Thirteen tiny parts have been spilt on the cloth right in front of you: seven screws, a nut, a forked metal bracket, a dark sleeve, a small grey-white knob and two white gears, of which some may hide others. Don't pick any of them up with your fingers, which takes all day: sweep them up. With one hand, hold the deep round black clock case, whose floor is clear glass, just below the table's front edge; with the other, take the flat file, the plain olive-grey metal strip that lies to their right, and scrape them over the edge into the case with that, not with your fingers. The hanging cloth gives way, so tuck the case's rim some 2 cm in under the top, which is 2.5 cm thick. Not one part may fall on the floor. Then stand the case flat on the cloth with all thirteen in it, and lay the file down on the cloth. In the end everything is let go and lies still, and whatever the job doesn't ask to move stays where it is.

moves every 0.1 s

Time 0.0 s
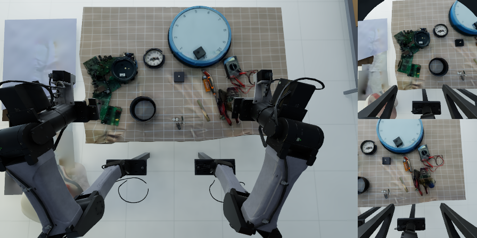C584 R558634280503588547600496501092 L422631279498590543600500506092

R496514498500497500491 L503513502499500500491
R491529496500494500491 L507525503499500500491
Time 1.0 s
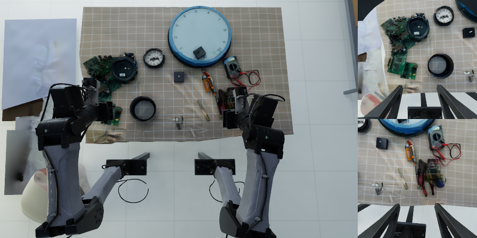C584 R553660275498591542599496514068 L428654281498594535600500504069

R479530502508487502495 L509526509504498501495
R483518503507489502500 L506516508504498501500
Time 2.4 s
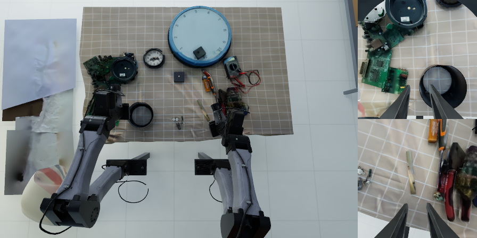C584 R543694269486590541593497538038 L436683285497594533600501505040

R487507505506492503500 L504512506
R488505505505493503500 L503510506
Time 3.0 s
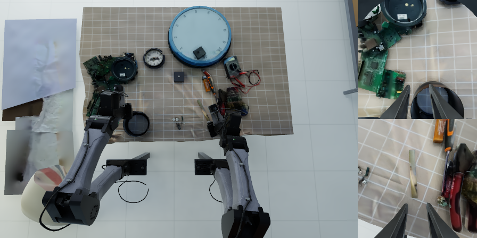C584 R541698270484589544591496542038 L437687286497594534600501505040

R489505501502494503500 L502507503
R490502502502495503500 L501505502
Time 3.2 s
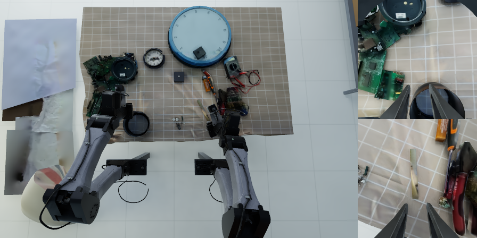C584 R541699269484589543591496542038 L437688286497594534600501505040

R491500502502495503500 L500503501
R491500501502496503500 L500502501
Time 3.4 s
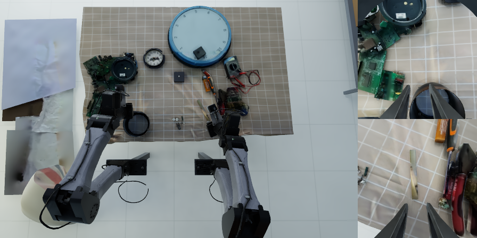C584 R541699270484588544590496542038 L437688286497594534600501505040

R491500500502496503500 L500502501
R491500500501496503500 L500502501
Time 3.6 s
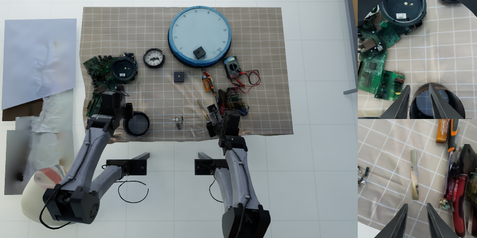C584 R540699270483588544590496543038 L437688287497594534600502505040

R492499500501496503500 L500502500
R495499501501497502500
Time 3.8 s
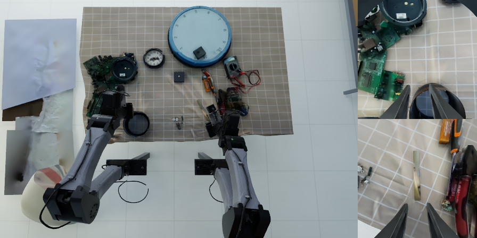C584 R539699270481588544589497545038 L437688287496594534600502506040

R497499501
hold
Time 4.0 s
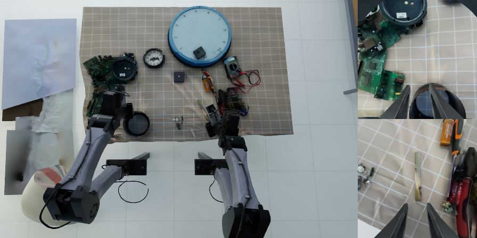C584 R538699270479587544589498546038 L437688287496594534600502506040

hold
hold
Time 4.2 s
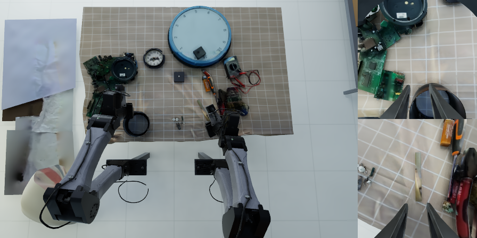C584 R538699270479587544589498546038 L437688287496594534600502506040

hold
L494500486
L489500474
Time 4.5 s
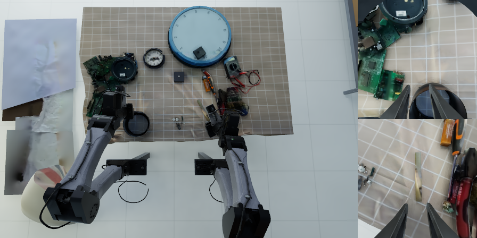C584 R538699270479587544589498546038 L437690285496594533600502506040

L486498467
L488492476
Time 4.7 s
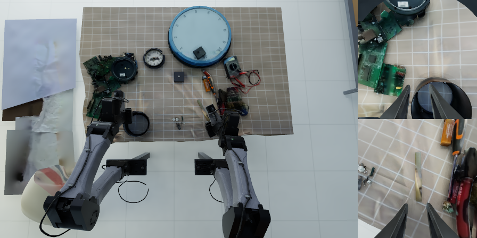C584 R538699270479587544589498546038 L435690280495594534600502507040

L489493478
L491498477498502500500
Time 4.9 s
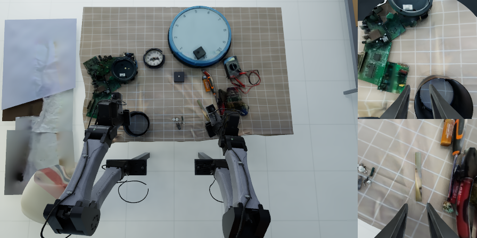C584 R538699270479587544589498546038 L434689279495593536600503508040

L492500474497503500500
L493498476498503499500
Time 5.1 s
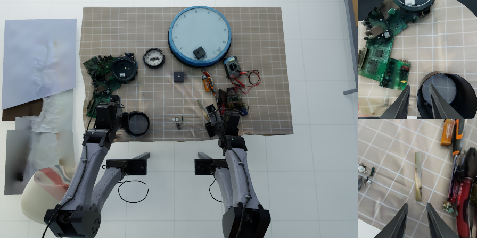C584 R538699270479587544589498546038 L432689276494593536600504508040

L494498480498503499500
L496499481497503498500
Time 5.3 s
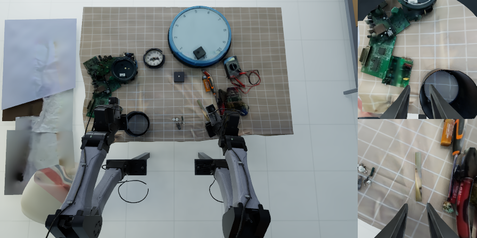C584 R538699270479587544589498546038 L431688274493593536600504508040

L499500482497503498500
L499500482497503498500
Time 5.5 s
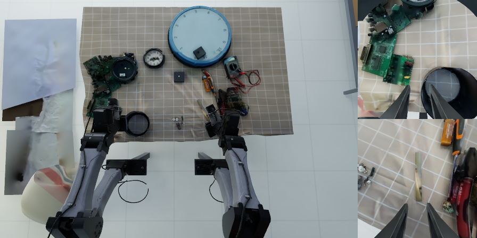C584 R538699270479587544589498546038 L430689272493593536600505508040

L499499483498503498500
L499499485498503497500
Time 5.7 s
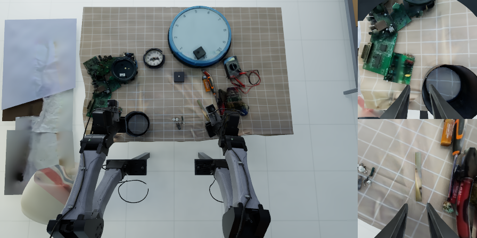C584 R538699270479587544589498546038 L429689271492593536600505508040

L501499487498503497500
L503499489498503497500
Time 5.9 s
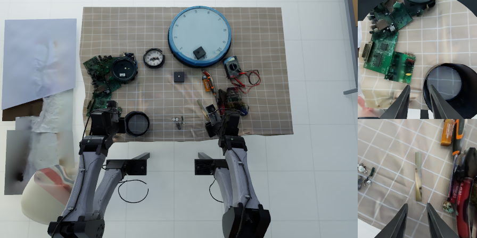C584 R538699270479587544589498546038 L429689270492593536600505508040

L503499491498503497500
L503499491498503497500
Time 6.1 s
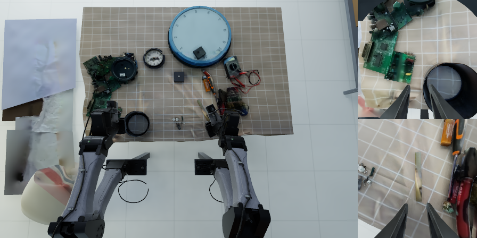C584 R538699270479587544589498546038 L429689270493593536600505508040

L503499492498502497500
L503499492498502497500
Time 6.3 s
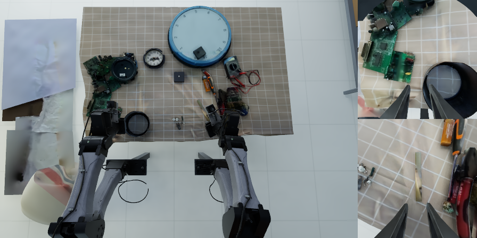C584 R538699270479587544589498546038 L429688270494593535600504507040

L503499493498502498500
L502500495
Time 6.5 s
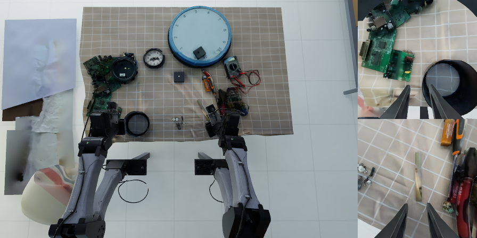C584 R538699270479587544589498546038 L429688268495594534600503506040

L501500498
hold
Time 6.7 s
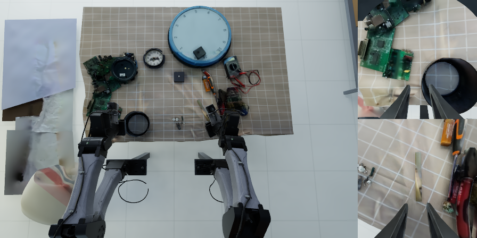C584 R538699270479587544589498546038 L429689268496594534600503505040

hold
hold
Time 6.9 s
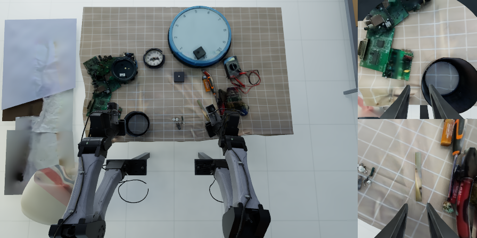C584 R538699270479587544589498546038 L430689268496594534600503505040

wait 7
R500501502 L505500501
R500502503500498500500 L509501502
R500507504 L508507501
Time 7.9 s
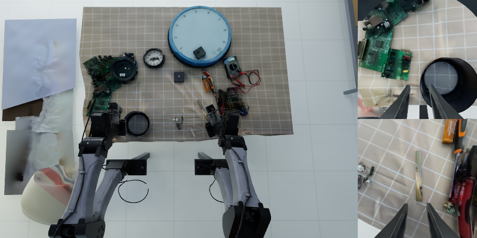C584 R538700270479588542588499547038 L431689268497594534600502504040

R500509504 L505513501
R500510505503499500500 L501520501
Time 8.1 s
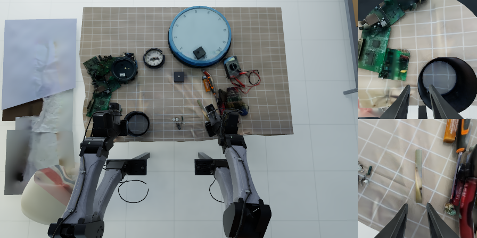C584 R538701270479588542588499547038 L432690267497594533600502504040

R500512503 L500522502
R500513501 L500519505
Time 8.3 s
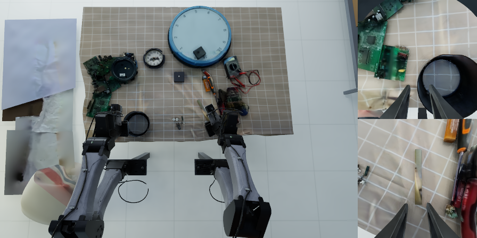C584 R538703270479588542588498547038 L432694266497595531600501504040

R500509501 L500511507503498501500
R500507502 L500508507503499501500
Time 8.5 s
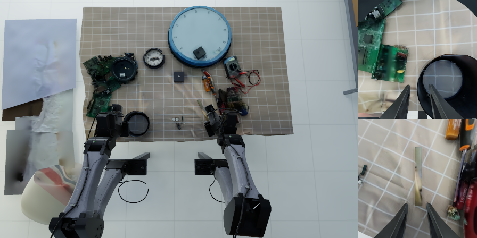C584 R538704271479588543588498547038 L432695267497595532600501505040

R500507501 L500509506503499501500
R500509499 L500512504
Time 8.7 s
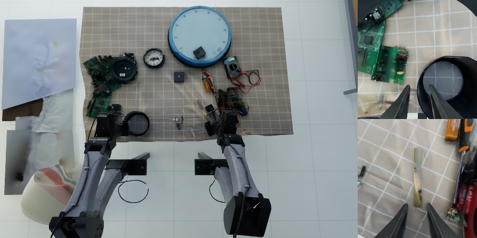C584 R538704271479588543588498547038 L432696267497594533600501505040

R500508499 L500512503
R500508499 L500510504502499501490
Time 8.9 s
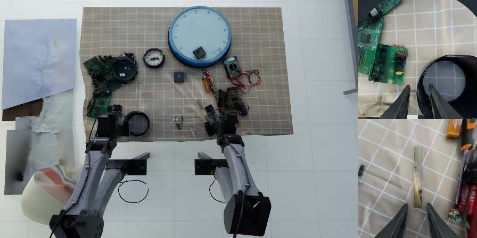C584 R538705271479588543588498547038 L432698267497595532600501505038

R500509500 L500510505502499501490
R500508499 L500508504502499501495
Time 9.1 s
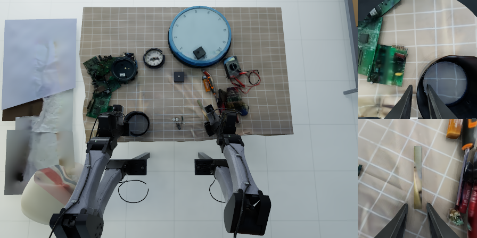C584 R538706271479588544588498547038 L432699267497594533600501505030

R500506499 L500506503
R500505497 L500504503
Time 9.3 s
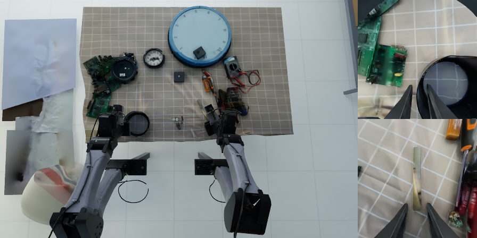C584 R538706272479587544588497547038 L432699267497594533600501505030

R500505496 L500503503
R500505496 L500504502
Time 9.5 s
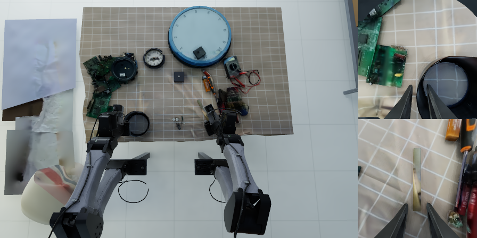C584 R538706272479587545588497547038 L432699268497594533600501505030

R500505495 L500504502
R500505494 L500503502
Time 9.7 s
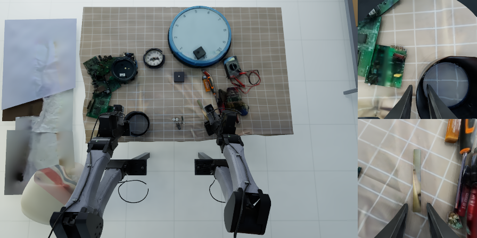C584 R538706272478586546588496548038 L432700268497594534600501505030

R500505493 L500502502
R500505493
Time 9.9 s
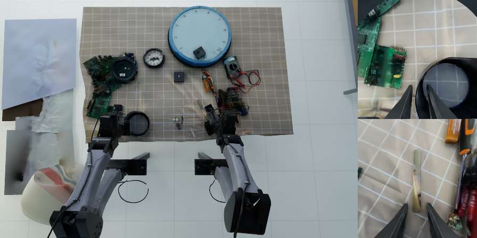C584 R538706273478586546588496548038 L432700268497594534600502505030

R500506493497500500500
R500505493497500500500
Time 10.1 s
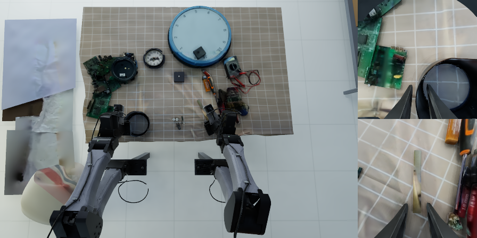C584 R538706273478586547587496548038 L432700268496594534600502506030

R500505492496501500500
R500505492496501500500
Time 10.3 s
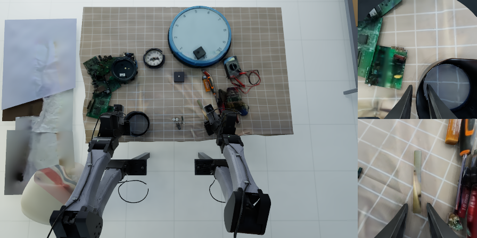C584 R538706273478586547587496548038 L432700268496594534600502506030

R500505492496501500500
R501505492496501500462 L500500499500500500470
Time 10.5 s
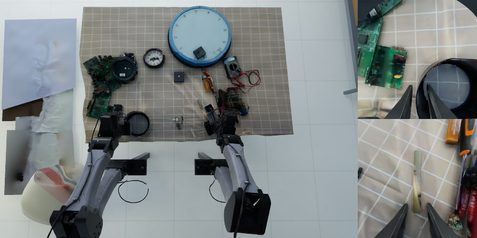C584 R537706273477585547587497549027 L432700268496594534600502506021

R501505493496501500462 L500500499500500500470
R503504495497501498485 L500500499500500500489
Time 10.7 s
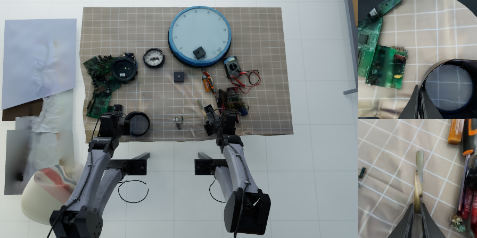C584 R537706272476585546587498549016 L432700268496594534600502506006

R503504495497501498485 L501500499500500500495
R503504495497501498485 L500500499500500500495
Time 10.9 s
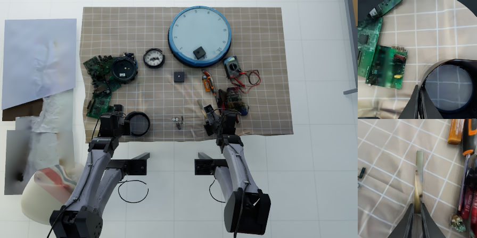C584 R537706272476585546587498549016 L432700268496594535600503506006

R503504495497501498490 L500500499500500500495
R503504495497501498490
R504504495497501498490
R504504495497501498490
R503504495497501498490
R503504495497501498490
R503504495497501498490
R503504495497501498490
R503504495497501498490
R504504495497501498490
R504504495497502498490
R503504495497501498490
R503504495497501498490
R503504495497501498490
R502497499499501499490 L503492497
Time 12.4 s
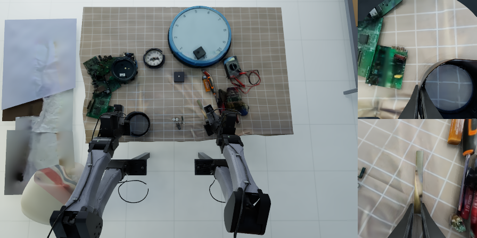C584 R537706272476585546587498549016 L432700268495594535600503506006

R500491503501501500490 L506484494
R496483507503499501490 L511478490
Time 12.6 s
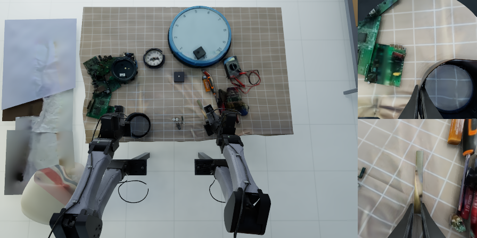C584 R537706272476585546587498549016 L433699266496594534600502505006

R492476512505496502490 L512473489
R488471516505491502490 L518476485501497500495
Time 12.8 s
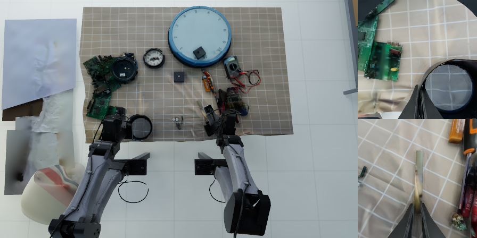C584 R537706272476586546587498549016 L435697264497594533600502503006

R483466521505486502490 L523481479501495500495
R480464524506484502490 L524487476500494501495
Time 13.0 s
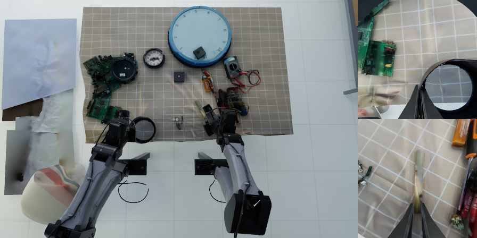C584 R535703272474587543584499554016 L442694260499594535600501500006

R479466524506482503490 L522491473499492501495
R479470520506480503490 L519493472500489501495
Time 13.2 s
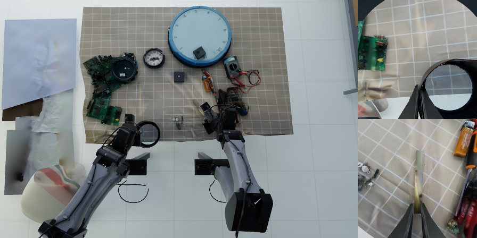C584 R534701274471587540580499560016 L447694255499594533600501499006

R479472517505479503490 L519492473501488501495
R478475517506478504490 L519492473502487501495
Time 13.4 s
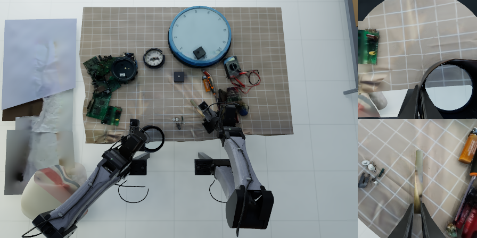C584 R532700274469587537576499565016 L451694251499594533600501498006

R477477517506478504490 L519491474502486502495
R477479517506479504490 L520489477503485501495
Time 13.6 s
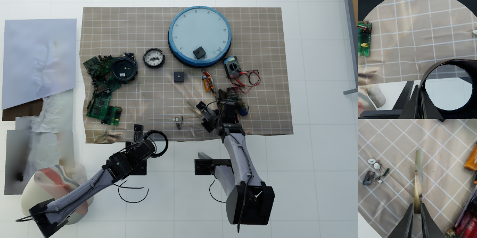C584 R530700274465587534569500572016 L456695245499595532600501499006

R477479517506478504490 L521488479504485501495
R477478518507478505490 L523488480505484500495
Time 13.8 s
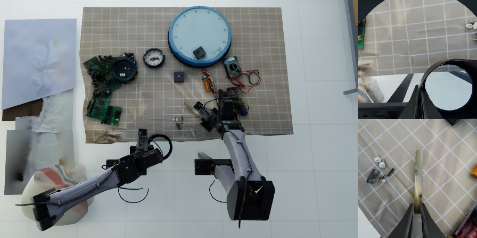C584 R528700275461588529560501580016 L462695239498595531600502501006

R478479518507479505490 L523488479505486500495
R477479517507479505490 L525488479505486500495
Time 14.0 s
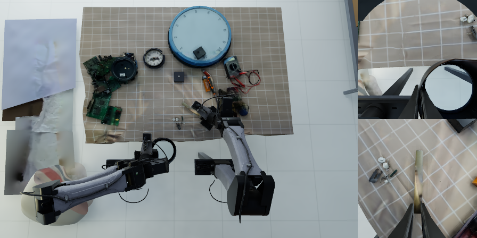C584 R527700276459587526554500584016 L465695235496595531600503503006

R477480516506478505490 L526489479505487500495
R477480516506478505490 L526489479505488499495
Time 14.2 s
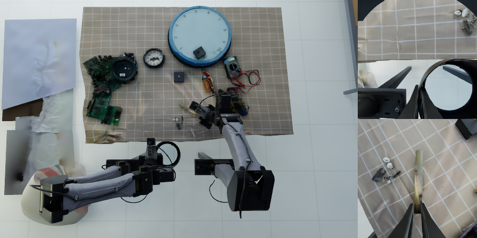C584 R524699276456587521544500590016 L472694229495595531600503507006

R475483516505476505490 L524496481505489500495
R473486515505474505490 L522503483504490500495
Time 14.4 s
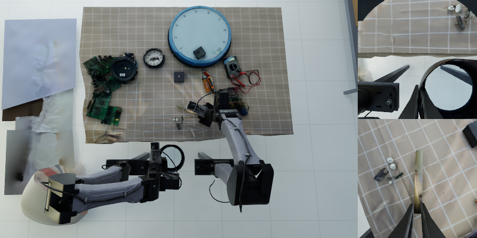C584 R522699277455588516534500594016 L476695225494595531599502511006

R472489515504473505490 L515515491504491501495
R473490513504473506490 L513524498503493500495
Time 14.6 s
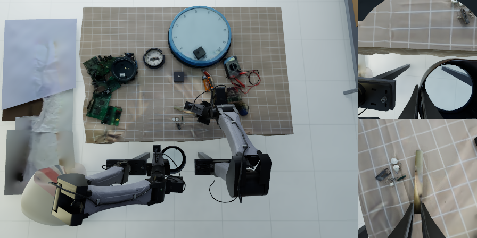C584 R520700278453588511525501597016 L477697224491594532599504513006

R476490512504477506490 L513530501503494498495
R478490511504480506490 L511535502503496499495
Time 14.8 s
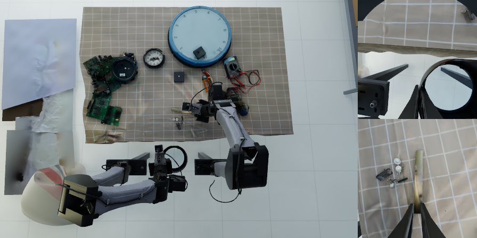C584 R518702279452588504511501599016 L479703223491594532598504517006

R482487510504486506490 L508525502502497499495
R485487510504490506490 L510522502502498499495
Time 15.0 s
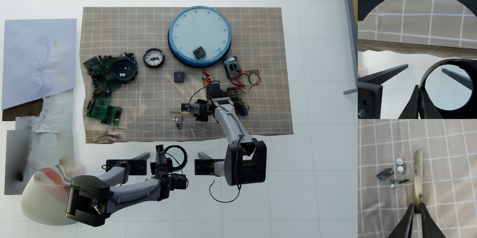C584 R517702279452588502505501600015 L479707223490594532598504519006

R487488509503493506490 L510521501
R486489510503495506490 L506523502
